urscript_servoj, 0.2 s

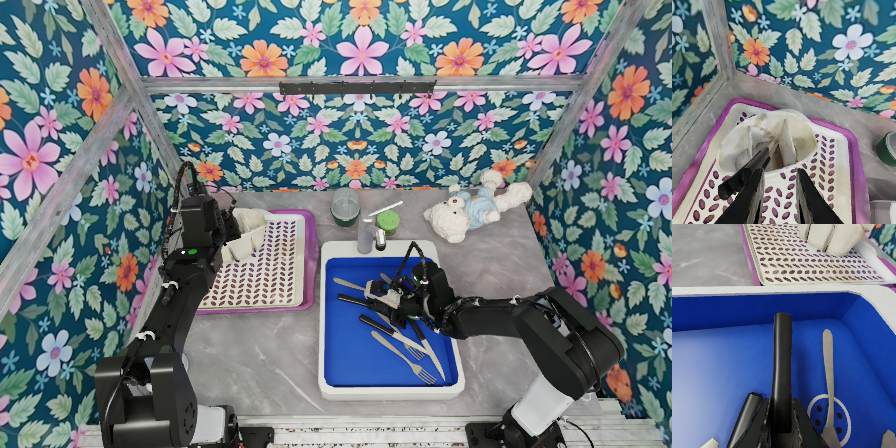R joints 31 98 37 24 -33 -33, 295 -20 63, 29 81 -51, 96 -24 15, 15. L joints 4 81 62 -11 -5 -14, 441 345 234, 85 13 -50, 24 -96 16, 24. Camera -109 70 892, 63 0 -78, -1 -100 -1
servoj([0.5464, 1.7033, 0.6489, 0.4214, -0.5751, -0.5706]) # right
rq_move(213) # right
servoj([0.0641, 1.4211, 1.0874, -0.1878, -0.0811, -0.2382]) # left
rq_move(189) # left

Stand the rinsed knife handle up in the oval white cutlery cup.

servoj([0.5059, 1.7416, 0.6599, 0.6535, -0.7837, -0.6490]) # right
rq_move(255) # right
servoj([0.0236, 1.2794, 0.9713, -0.2013, -0.0473, -0.2972]) # left
rq_move(187) # left
